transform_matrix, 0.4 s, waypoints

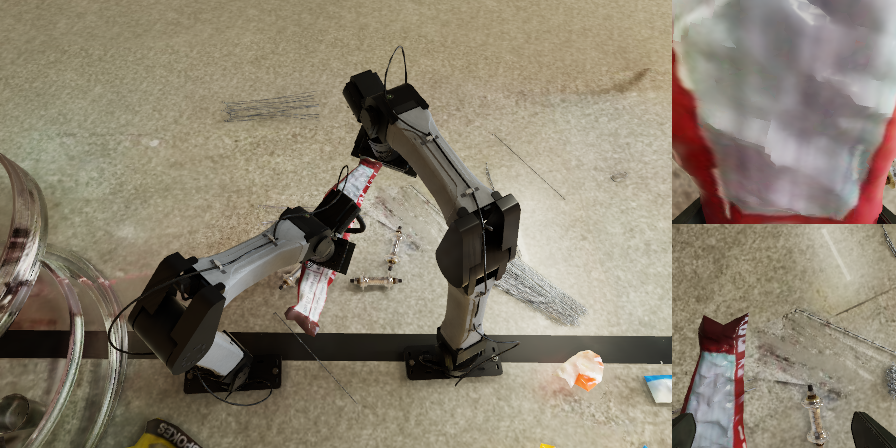R 386 -124 221, 33 -24 -91, -49 -87 5, 92. L 234 28 88, 27 -9 -96, -37 -93 -2, 82. Camera -128 19 922, 46 -2 -89, -6 -100 -1
right matrix: 0.809 -0.486 0.331 0.386 -0.427 -0.873 -0.237 -0.124 0.404 0.051 -0.913 0.221; gripper: 0.092
left matrix: 0.886 -0.374 0.275 0.234 -0.365 -0.927 -0.087 0.028 0.287 -0.023 -0.958 0.088; gripper: 0.082

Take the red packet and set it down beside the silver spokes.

right matrix: 0.751 -0.573 0.329 0.404 -0.501 -0.818 -0.282 -0.107 0.431 0.047 -0.901 0.215
left matrix: 0.851 -0.432 0.298 0.239 -0.406 -0.902 -0.148 0.005 0.332 0.005 -0.943 0.102; gripper: 0.041
